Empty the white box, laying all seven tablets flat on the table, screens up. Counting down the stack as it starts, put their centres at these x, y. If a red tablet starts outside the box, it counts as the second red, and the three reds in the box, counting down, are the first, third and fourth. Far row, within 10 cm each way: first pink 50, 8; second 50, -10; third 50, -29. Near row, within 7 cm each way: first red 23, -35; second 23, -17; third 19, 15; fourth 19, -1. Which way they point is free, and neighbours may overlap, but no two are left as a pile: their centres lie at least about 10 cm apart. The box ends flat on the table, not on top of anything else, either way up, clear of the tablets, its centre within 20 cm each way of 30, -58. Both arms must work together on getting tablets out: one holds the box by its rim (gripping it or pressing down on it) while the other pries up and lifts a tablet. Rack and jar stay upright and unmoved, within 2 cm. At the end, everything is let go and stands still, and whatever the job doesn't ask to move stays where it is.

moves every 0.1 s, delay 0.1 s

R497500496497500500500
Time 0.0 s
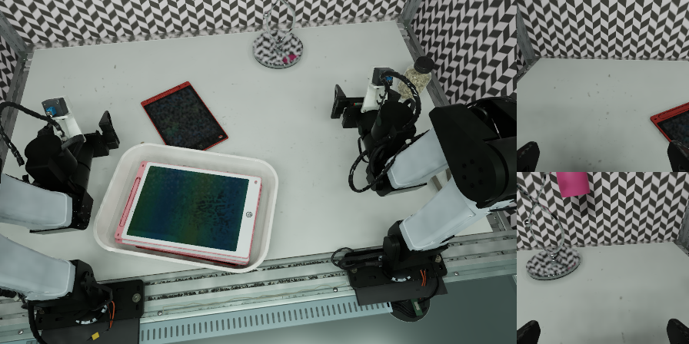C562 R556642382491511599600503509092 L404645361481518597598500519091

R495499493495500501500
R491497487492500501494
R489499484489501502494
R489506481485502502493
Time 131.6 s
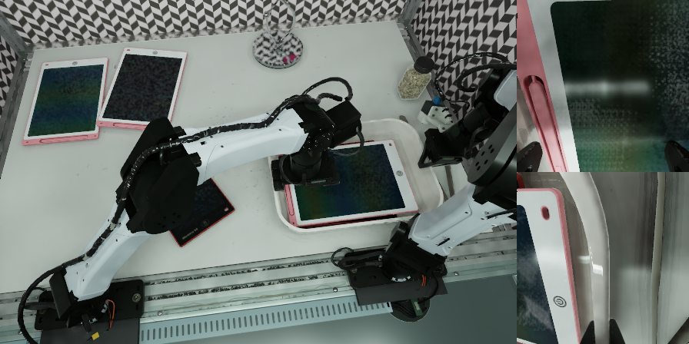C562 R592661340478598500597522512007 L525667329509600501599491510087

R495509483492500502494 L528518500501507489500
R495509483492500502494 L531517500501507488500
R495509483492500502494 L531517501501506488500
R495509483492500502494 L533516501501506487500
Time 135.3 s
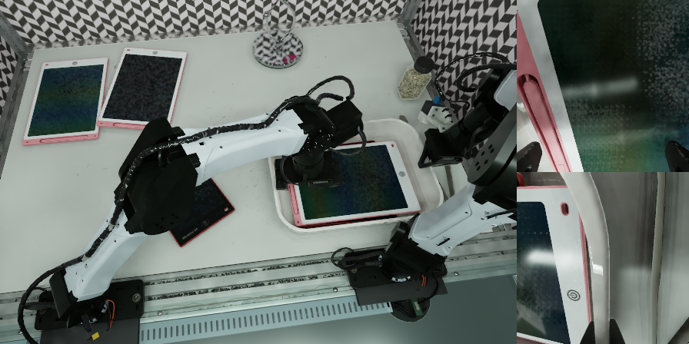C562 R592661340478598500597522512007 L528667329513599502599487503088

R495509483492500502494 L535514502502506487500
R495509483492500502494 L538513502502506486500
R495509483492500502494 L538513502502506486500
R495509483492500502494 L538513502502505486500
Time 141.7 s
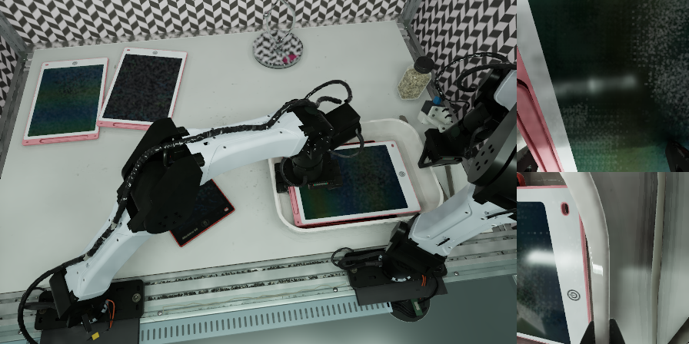C562 R592661340478598500597522512007 L528670329513599499599487507089

R495509483492500502494 L537502504506510486500
R495509483492500502494 L537502504506509486500
R495509483492500502494 L539488504509510485500
R495509483492500502494 L540475505511510484500
R495509483492500502494 L542462505514510482500
R495509483492500502494 L543449506517510481500
R495509483492500502494 L545435506519510480500
R495509483492500502494 L545437506518510479500
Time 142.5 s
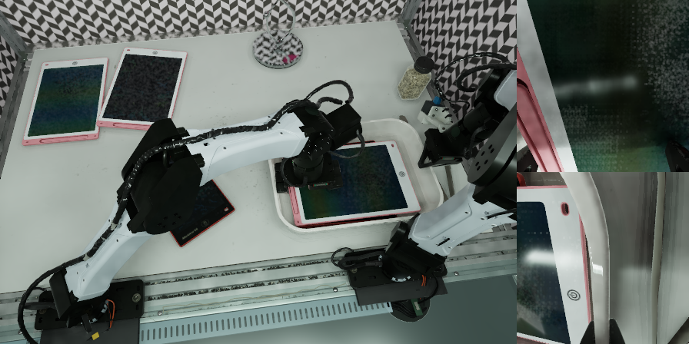C562 R592661340478598500597522512007 L528669328512599501599488505089

R495509483492500502494 L544439506515509478500
R495509483492500502494 L545443507513508477500
R495509483492500502494 L545444508511507477500
R495509483492500502494 L546431508514507475500
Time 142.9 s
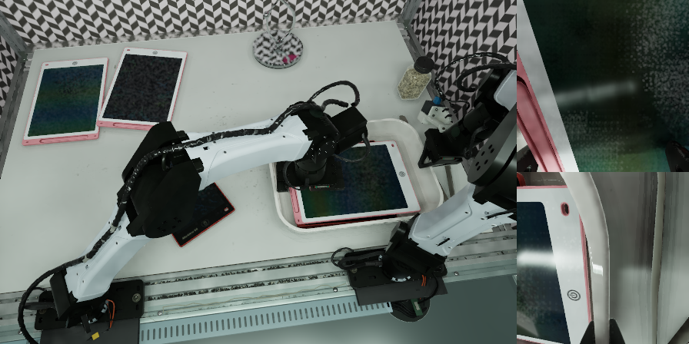C562 R592661340478598500597522512007 L528667328510599505600490501089

R495509483492500502494 L546431508514507475500
R495509483492500502494 L546434508514506475500
R495509483492500502494 L546437509512506475500
R495509483492500502494 L546440509512506475500
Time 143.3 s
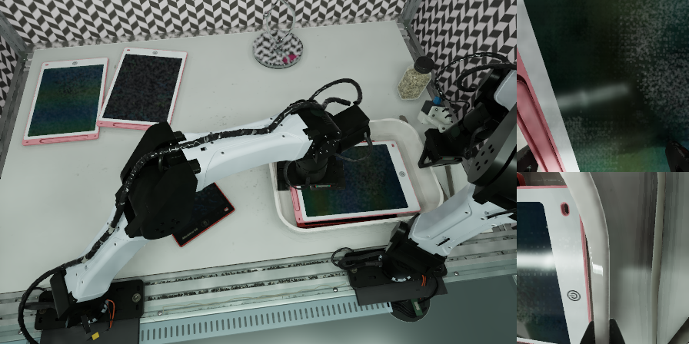C562 R592661340478598500597522512007 L528665328510599507600490500089

R495509483492500502494 L546442509511506475500
R495509483492500502494 L546443509511506475500
R495509483492500502494 L546443508511506475500
R495509483492500502494 L546443509511506475500
R495509483492500502494 L546443509511506475500
R495509483492500502494 L546443509511506475500
R495509483492500502494 L546443509511506475500
R495509483492500502494 L546443508511506475500
R495509483492500502494 L546443509511506475500
R495509483492500502494 L500500500500500500500
R495509483492500502494
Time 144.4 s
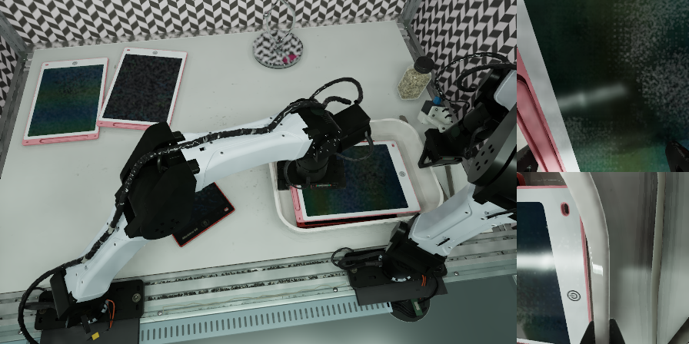C562 R592661340478598500597522512007 L528664328510599507600490500089

R495509483492500502494 L501498500
R495509483492500502494 L503496500
R495509483492500502494 L504495500
R495509483492500502494 L504495500
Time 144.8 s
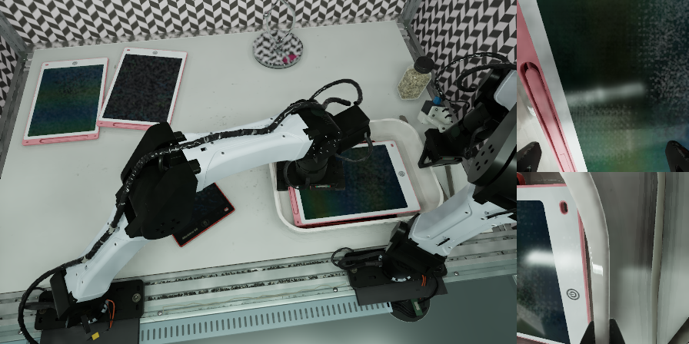C562 R592661340478598500597522512007 L527665328509599506600491500089

R495509483492500502494 L510487501502501495460
R495509483492500502494 L516480502503502491460
R495509483492500502494 L521472503505503488475
R495509483492500502494 L526465504506504485494
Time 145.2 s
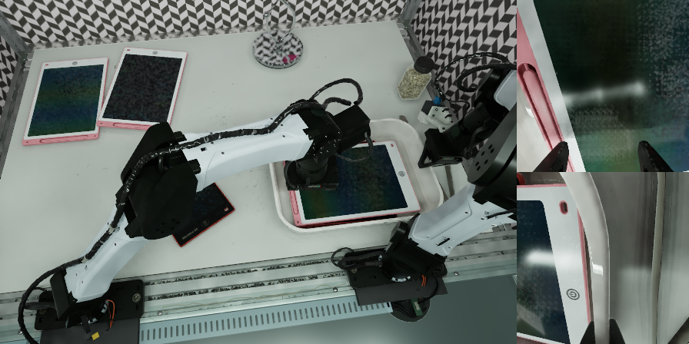C562 R592661340478598500597522512007 L529665328511599507599489500046

R495509483492500502494 L528458504507504484519
R495509483492500502494 L530451503508505482522
R495509483492500502494 L532444503509505481533
R495509483492500502494 L533438504509506479523
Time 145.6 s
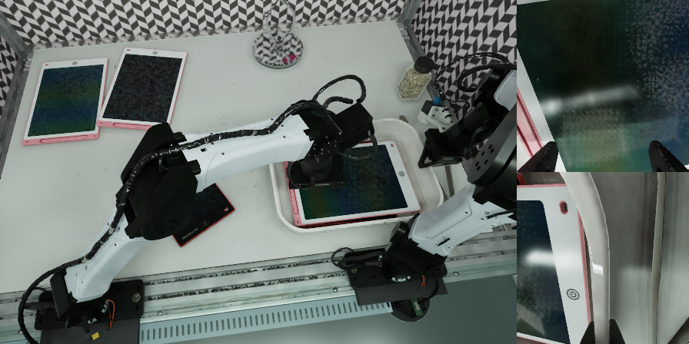C562 R592661340478598500597522512007 L533663329518598510598483498076

R495509483492500502494 L528441503514504482511
R495509483492500502494 L522446502519502485500
R495509483492500502494 L515453500523499488500
R495509483492500502494 L511459501524497491500
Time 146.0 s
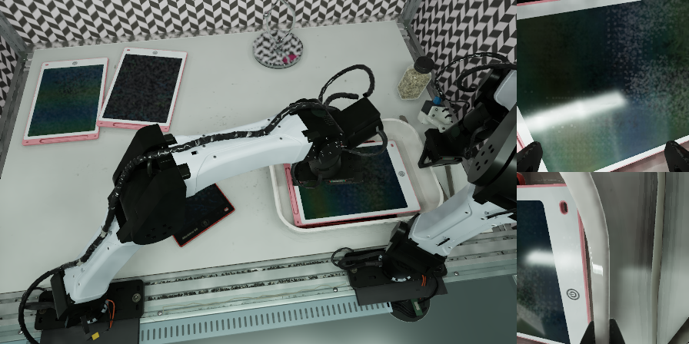C562 R592661340478598500597522512007 L538656328526595520597475493087

R495509483492500502494 L509462505525495491500
R495509483492500502494 L509462509526493491500
R495509483492500502494 L506462510526492491500
R495509483492500502494 L507459510526492491500
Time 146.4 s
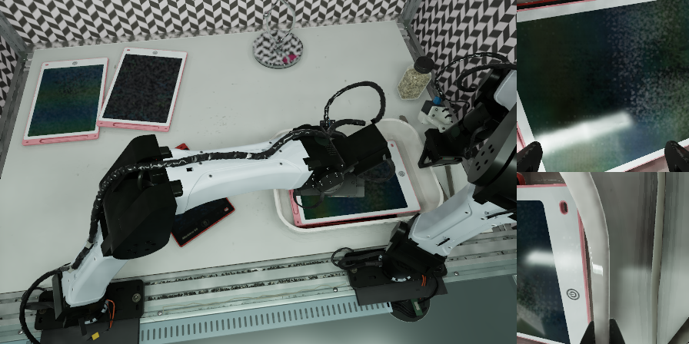C562 R592661340478598500597522512007 L537657327523590538597479491087

R495509483492500502494 L507455512519488486500
R495509483492500502494 L507451514512484481500
R495509483492500502494 L506449515506482477500
R495509483492500502494 L505449514504481476500
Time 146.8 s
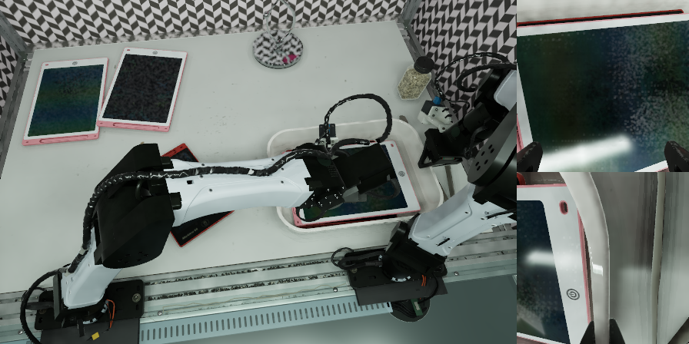C562 R592661340478598500597522512007 L538654328523584550597474498087

R495509483492500502494 L505450511503485476500
R495509483492500502494 L504452508503489477500
R495509483492500502494 L503453507504492478500
R495509483492500502494 L505452507504494478500
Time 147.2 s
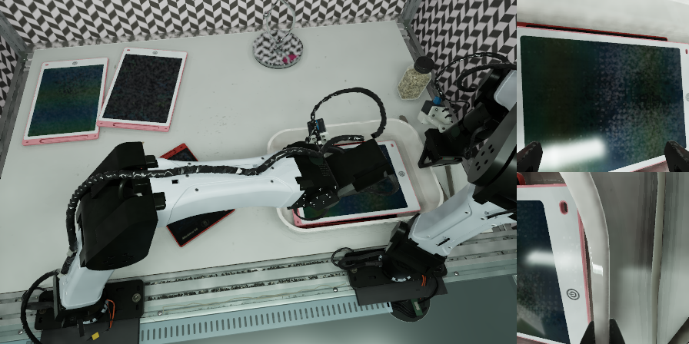C562 R592661340478598500597522512007 L537650328528580552592462509087

R495509483492500502494 L507451507504495478500
R495509483492500502494 L507451507504496478500
R495509483492500502494 L507452506503497478500
R495509483492500502494 L506453504503497478500
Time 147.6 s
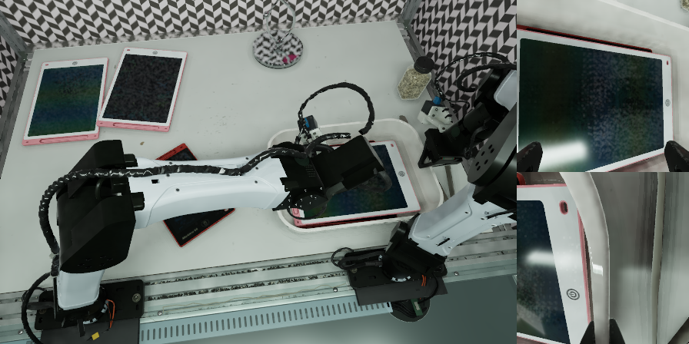C562 R592661340478598500597522512007 L537646329534577555587452512087

R495509483492500502494 L505455504502498476495
R495509483492500502494 L504457503502500475495
R495509483492500502494 L503458503501501474494
R495509483492500502494 L504457503502501472500
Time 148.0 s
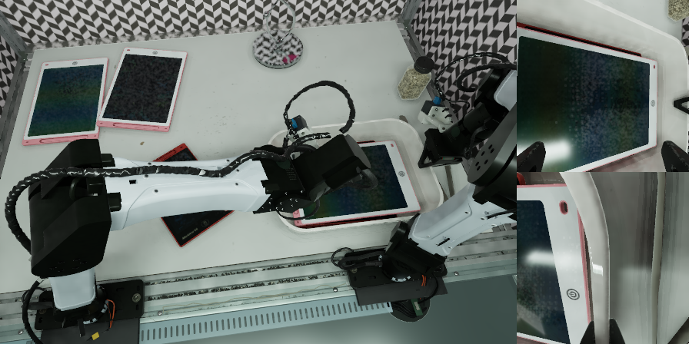C562 R592661340478598500597522512007 L535644329542572555580442515082

R495509483492500502494 L506456503502502471495
R495509483492500502494 L506456502502502471500
R495509483492500502494 L507456503502502471495
R495509483492500502494 L506456502503502471500
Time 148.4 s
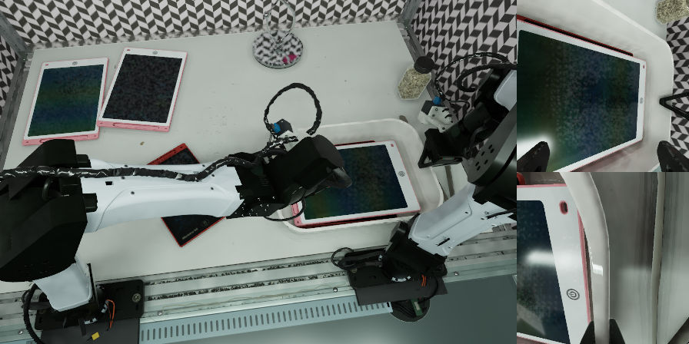C562 R592661340478598500597522512007 L532644328552566553571431516076

R495509483492500502494 L506457502503503471494
R495509483492500502494 L506457502503503471500
R495509483492500502494 L509465505503505474484
R495509483492500502494 L512474507503507476486
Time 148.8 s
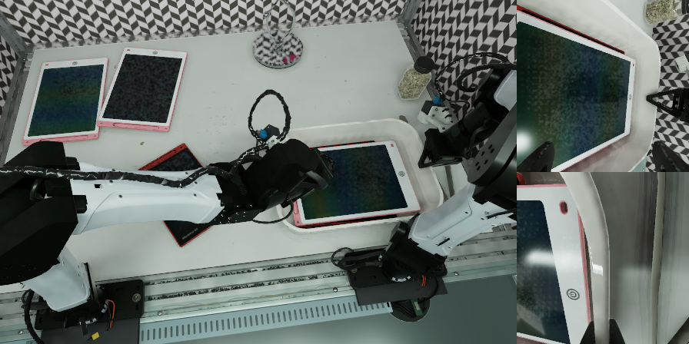C562 R592661340478598500597522512007 L530646328564558551558421517063

R495509483492500502494 L517481508504509477479
R495509483492500502494 L520489508504511478485
R495509483492500502494 L517489505505510482478
R495509483492500502494 L512482501506508485485
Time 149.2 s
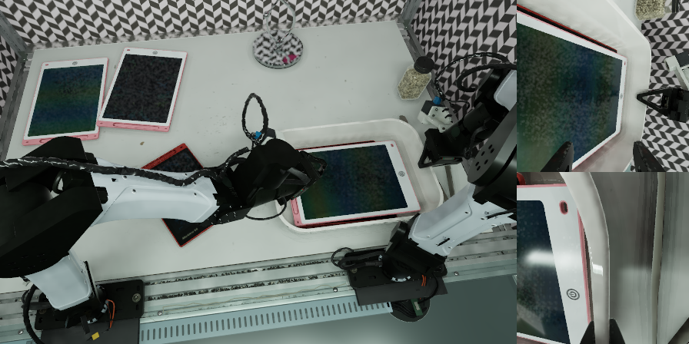C562 R592661340478598500597522512007 L531652331572551547549415517035

R495509483492500502494 L509471500508507485479
R495509483492500502494 L509467500509506486486
R495509483492500502494 L506471502509505487479
R495509483492500502494 L504474502509504489485
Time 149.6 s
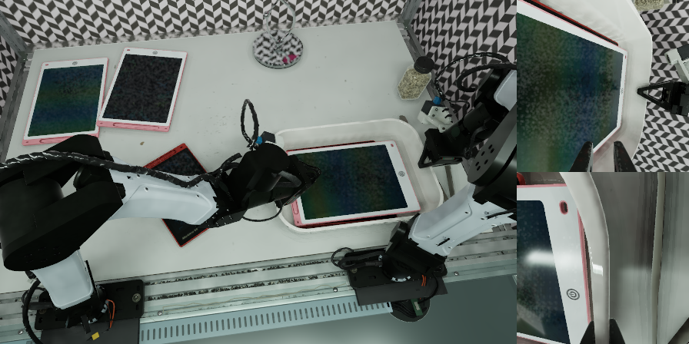C562 R592661340478598500597522512007 L531652330577546544545412514008

R495509483492500502494 L504473502508504490500
R495509483492500502494 L505473502508503491500
R495509483492500502494 L505454504509503489500
R495509483492500502494 L503436504510502487500
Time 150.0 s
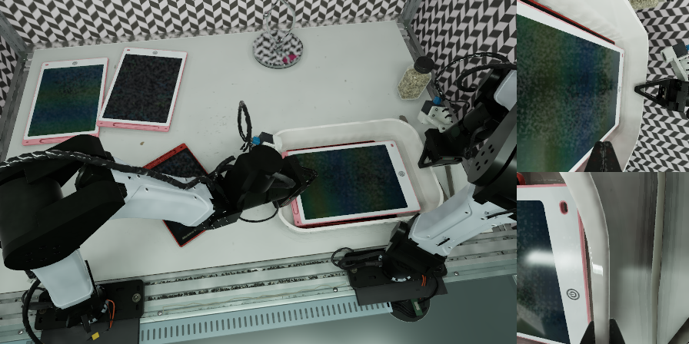C562 R592661340478598500597522512007 L530652330578544544543411512000

R495509483492500502494 L493419503510502486500
R495509483492500502494 L493424502510502486500
R495509483492500502494 L485422500509502487500
R495509483492500502494 L479431497507503491500
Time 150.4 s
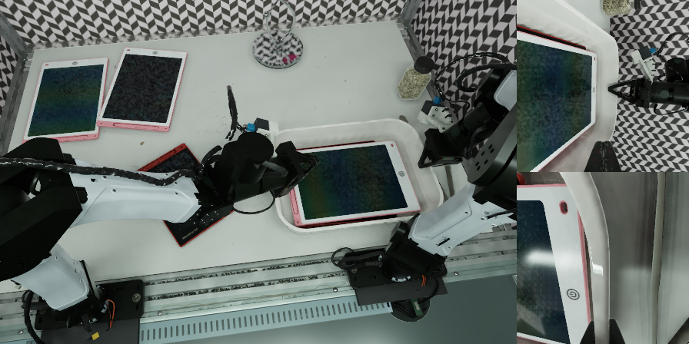C562 R592661340478598500597522512007 L528638331582535546535407508000

R495509483492500502494 L472430495506503493500
R495509483492500502494 L480440496506503493500
R495509483492500502494 L489458495506503494500
R495509483492500502494 L498477495505503497500
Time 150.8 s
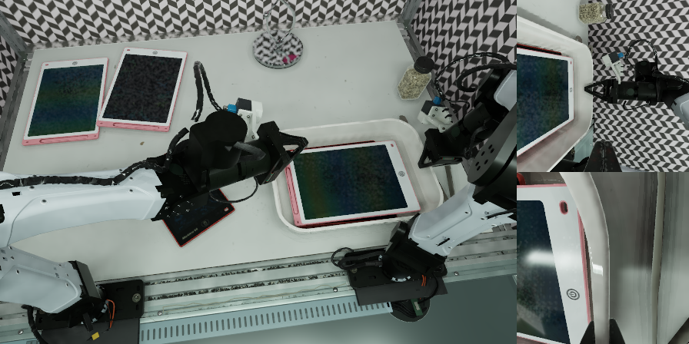C562 R592661340478598500597522512007 L520622331583529547530405506000

R495509483492500502494 L500484497504503498500
R495509483492500502494 L501480497505503496500
R495509483492500502494 L502478498506503495500
R495509483492500502494 L502476498506502495500
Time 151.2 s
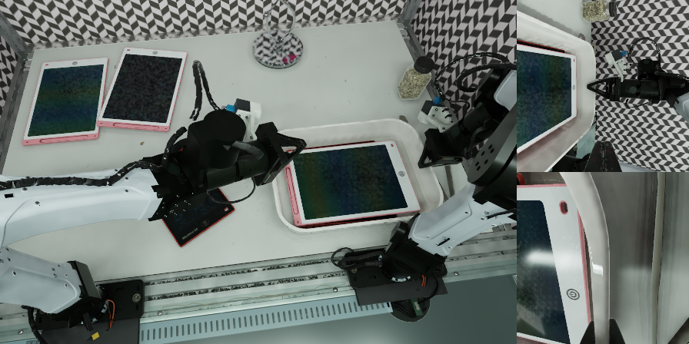C562 R592661340478598500597522512007 L520624330583532546532406507000

R495509483492500502494 L501476499506502495500
R495509483492500502494 L501476499506502495500
R495509483492500502494 L502476499506502495500
R495509483492500502494 L502475499506502494500
R495509483492500502494 L502475499506502494500
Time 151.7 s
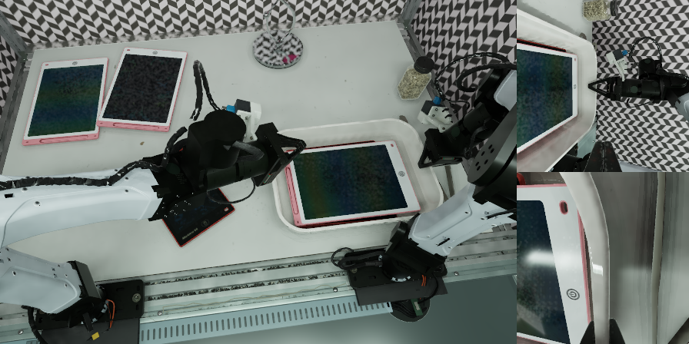C562 R592661340478598500597522512007 L520624330583532546533406507000

R495509483492500502494 L502475499506502494500
R495509483492500502494 L502475499506502494500
R495509483492500502494 L502475499506502494500
R495509483492500502494 L502475499506502494500
R495509483492500502494 L502475499506502494500
R495509483492500502494 L501476500506501494500
R495509483492500502494 L501478500505501495500
R495509483492500502494 L501482501504500496500
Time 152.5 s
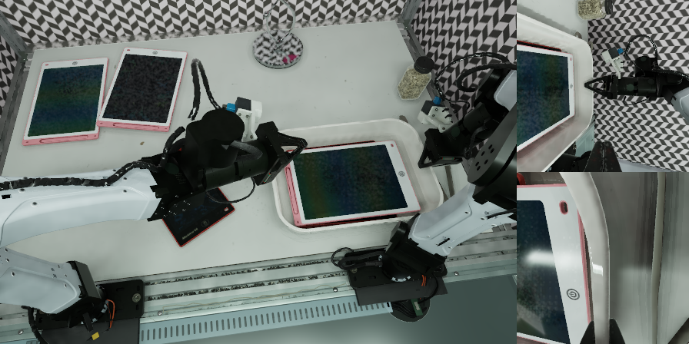C562 R592661340478598500597522512007 L520622330584530545531405504000

R495509483492500502494 L501484501503500496500
R495509483492500502494 L501484501503500496500
R495509483492500502494 L501484501503500496500
R495509483492500502494 L501484501503500496500
R495509483492500502494 L501485501503500496500
R495509483492500502494 L500490500501501501514
R495509483492500502494 L498497500499502506509
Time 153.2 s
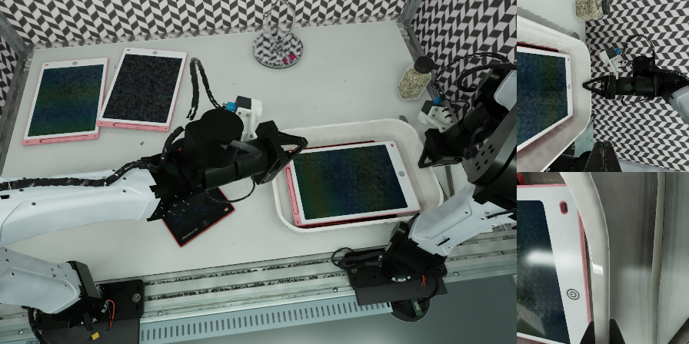C562 R592661340478598500597522512007 L521621330584529545531405504002

R495509483492500502494 L497505500497503513518
R495509483492500502494 L496514500495504518511
R495509483492500502494 L495522498493505522521
R495509483492500502494 L495530497491505525514
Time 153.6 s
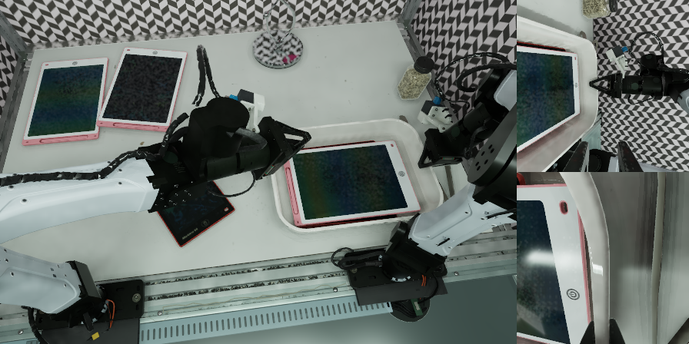C562 R592661340478598500597522512007 L521621331582538543540408505024

R495509483492500502494 L496537497489505528520
R495509483492500502494 L495543497488505529514
R495509483492500502494 L494543497488505530520
R495509483492500502494 L492542496488505530514
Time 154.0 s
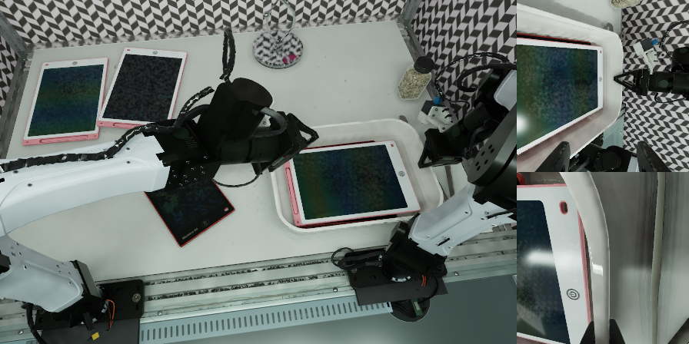C562 R592661340478598500597522512007 L522626331574557536558419509050

R495509483492500502494 L493538496488505530520
R495509483492500502494 L493537495489505530514
R495509483492500502494 L492536495489505530508
R495509483492500502494 L491536494488505531500
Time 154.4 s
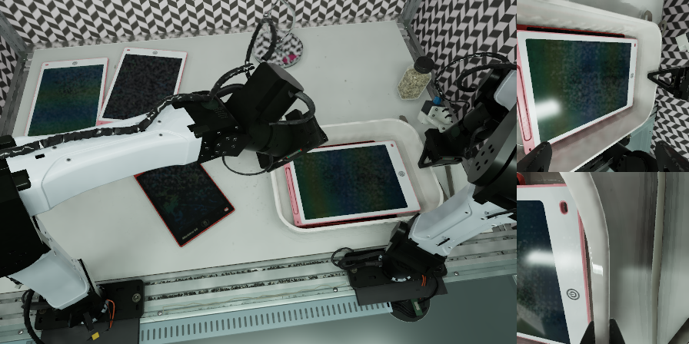C562 R592661340478598500597522512007 L524633333559577525577437513074

R495509483492500502494 L488530494491503525500
R495509483492500502494 L487528493491503524500
R495509483492500502494 L486526491492503523500
R495509483492500502494 L491523493493503522500
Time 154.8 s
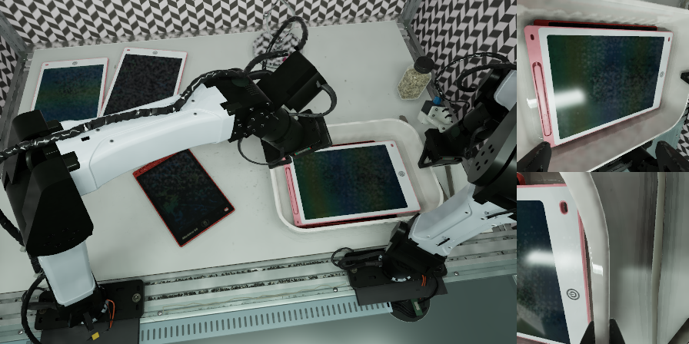C562 R592661340478598500597522512007 L524637334547587517586451514074

R495509483492500502494 L491524493493503521500
R495509483492500502494 L490524492493503522500
R495509483492500502494 L489522492493502521500
R495509483492500502494 L488521492494502519500
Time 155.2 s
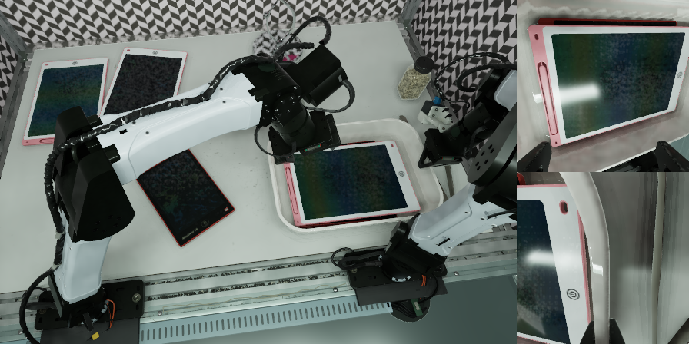C562 R592661340478598500597522512007 L527639335535593511592464513074

R495509483492500502494 L486520490494502518500
R495509483492500502494 L485518491495501515500
R495509483492500502494 L486516492497500513500
R495509483492500502494 L486515492497500511500
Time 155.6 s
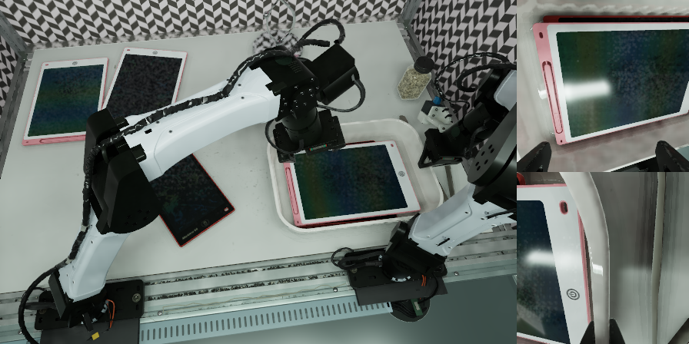C562 R592661340478598500597522512007 L527641334529595508595470513074

R495509483492500502494 L488513493498500510500
R495509483492500502494 L490513494498500508500
R495509483492500502494 L491513495498500508500
R495509483492500502494 L491514495498500508500
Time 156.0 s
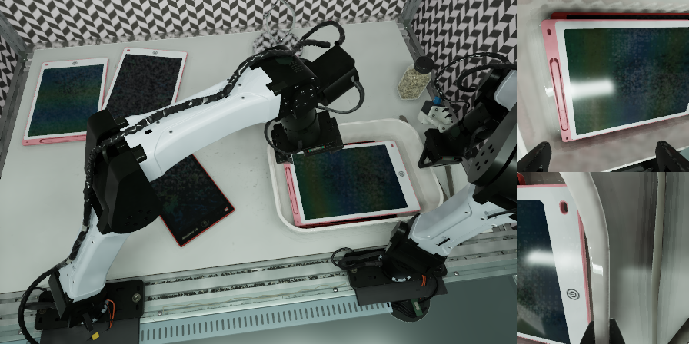C562 R592661340478598500597522512007 L526641334527596507595473513074

R495509483492500502494 L491514495498500508500
R495509483492500502494 L492513495498500508500
R495509483492500502494 L491514495498500508500
R495509483492500502494 L492514495498500508500
R495509483492500502494 L492514495498500508500
R495509483492500502494 L492513495498500508500
R495509483492500502494 L492513495499500508500
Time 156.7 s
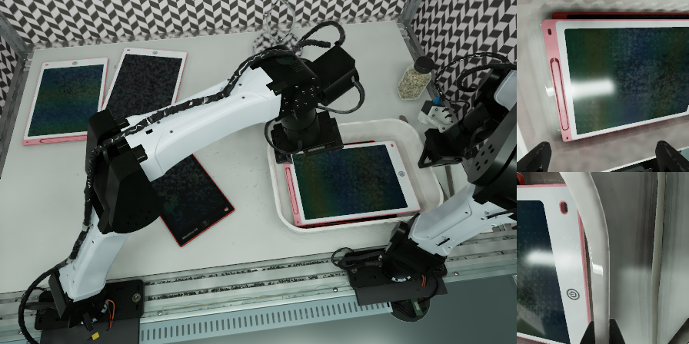C562 R592661340478598500597522512007 L526641334527596507595473513074

R495509483492500502494 L491513495499500507500
R495509483492500502494 L491513495499500507500
R495509483492500502494 L491513495498500507500
R495509483492500502494 L492512495498500507500
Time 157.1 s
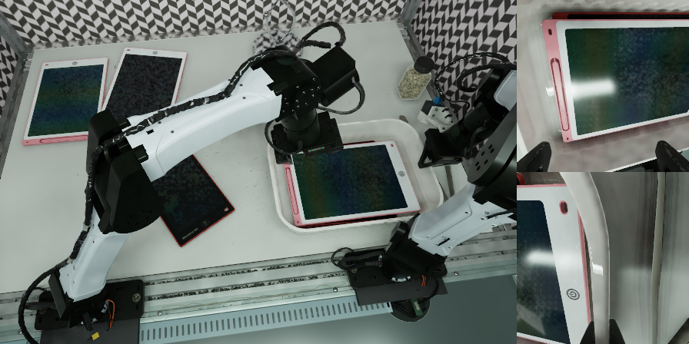C562 R592661340478598500597522512007 L526641334526596507595473513074

R495509483492500502494 L492512495499500507500
R495509483492500502494 L492512495499500507500
R495509483492500502494 L492512495499500507500
R495509483492500502494 L492512495499500507500
R495509483492500502494 L492512495499500507500
R495509483492500502494 L492512495498500507500
R495509483492500502494 L493511496498500506500
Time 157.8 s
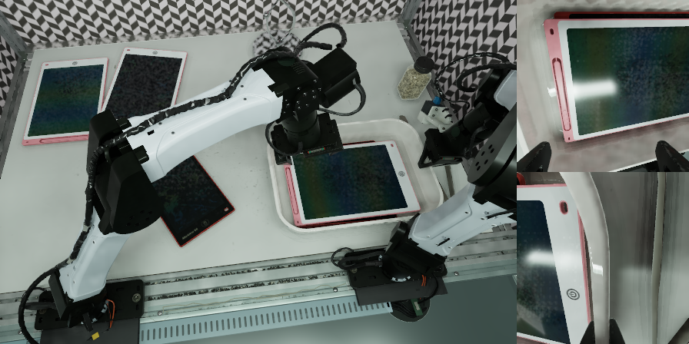C562 R592661340478598500597522512007 L525642333524597507596475512074

R495509483492500502494 L494509498498499504500
R495509483492500502494 L496505499499499503500
R495509483492500502494 L496506499499499503500
R495509483492500502494 L495507499499499503500
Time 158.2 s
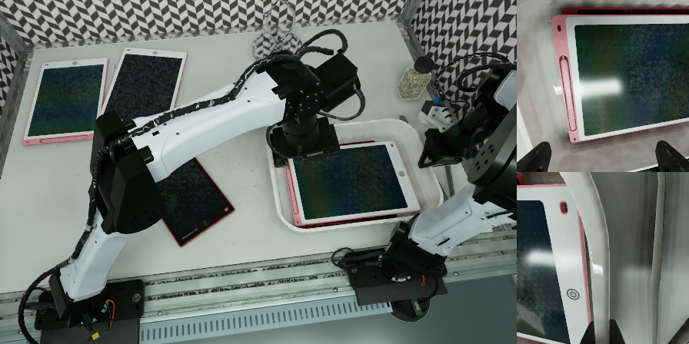C562 R592661340478598500597522512007 L524644332521598506597478513074

R495509483492500502494 L496506499499499503500
R495509483492500502494 L496506499499499503500
R495509483492500502494 L497505499499499503500
R495509483492500502494 L497505499
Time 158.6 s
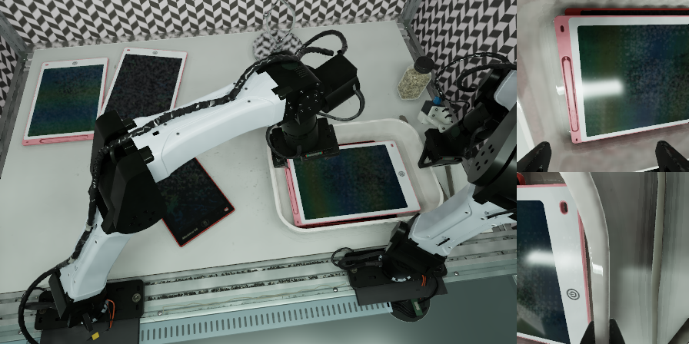C562 R592661340478598500597522512007 L524644332520598506597479513074

R495509483492500502494 L498505499
R495509483492500502494 L499503499
R495509483492500502494 L499502499
R495509483492500502494 L499502499
R495509483492500502494 L499502500
R495509483492500502494
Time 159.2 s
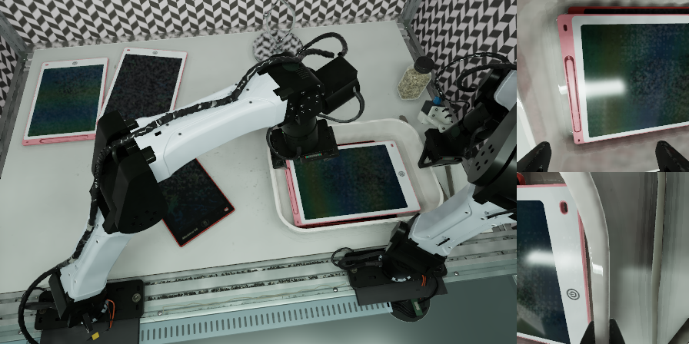C562 R592661340478598500597522512007 L523645332519598506597481513074

R495509483492500502494
R495509483492500502494
R495509483492500502494 L500498501
R495509483492500502494
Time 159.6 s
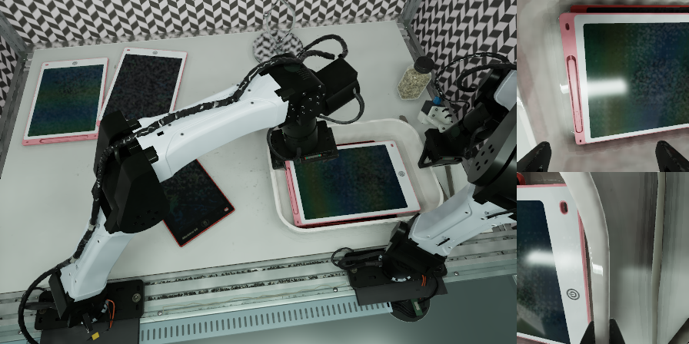C562 R592661340478598500597522512007 L523645332518598505597481513074

R495509483492500502494
R495509483492500502494
R495509483492500502494 L502513499498500503500
R495509483492500502494 L505527497497500506500
R495509483492500502494 L507540495496500509505
R495509483492500502494 L506547492495501511505
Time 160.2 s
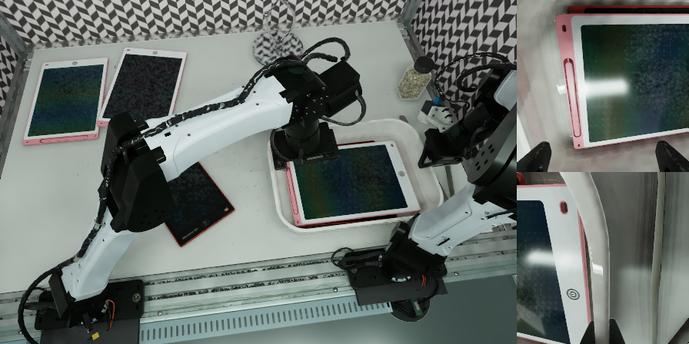C562 R592661340478598500597522512007 L524649332516599504598484513076

R495509483492500502494 L503537494497500509500
R495509483492500502494 L499525497498500506500
R495509483492500502494 L497515500500499503500
R495509483492500502494 L498514502
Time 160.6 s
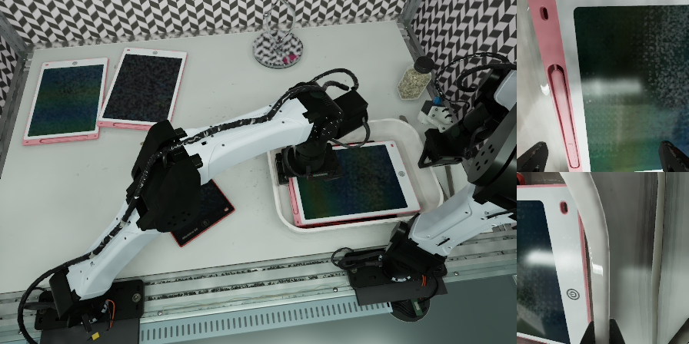C562 R592661340478598500597522512007 L526662330506600499599494512079

R495509483492500502494 L496519501500499502500
R495509483492500502494 L497522500
R495509483492500502494 L499518501500499500506
R495509483492500502494 L501515501500499499506
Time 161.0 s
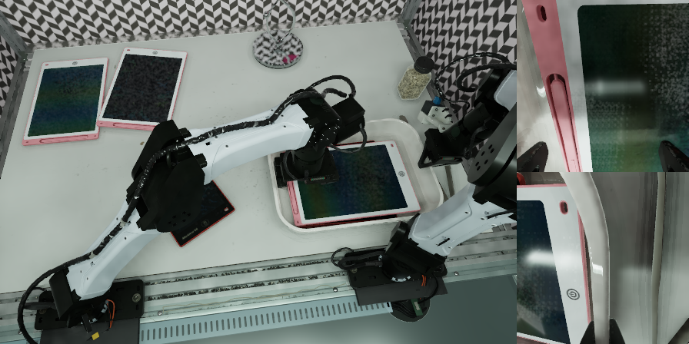C562 R592661340478598500597522512007 L525667330504600499599496512080

R495509483492500502494 L502512500499499498506
R495509483492500502494 L502512500499499497500
R495509483492500502494 L504512499499500496500
R495509483492500502494 L506512498499502495500
